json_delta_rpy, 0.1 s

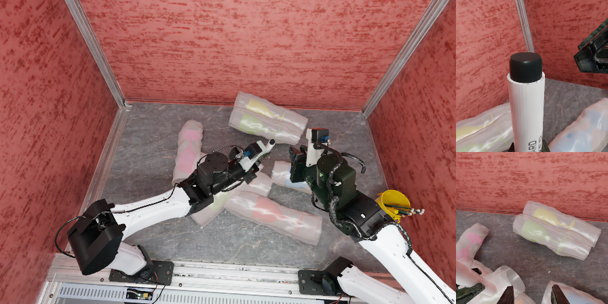R 290 -150 339, 90 28 -33, 25 -96 -12, 29. L 305 -65 294, 63 -78 -5, -77 -60 -22, 17. Camera -108 20 941, 53 3 -85, 6 -100 0

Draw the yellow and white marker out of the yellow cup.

{"right": {"position": {"x": 3.8, "y": -15.8, "z": -12.6}, "rotation": {"roll": 1.9, "pitch": 2.2, "yaw": -5.4}}, "left": {"position": {"x": -4.9, "y": 28.2, "z": -0.1}, "rotation": {"roll": 1.9, "pitch": 3.5, "yaw": 2.1}, "grip": 0.00}}
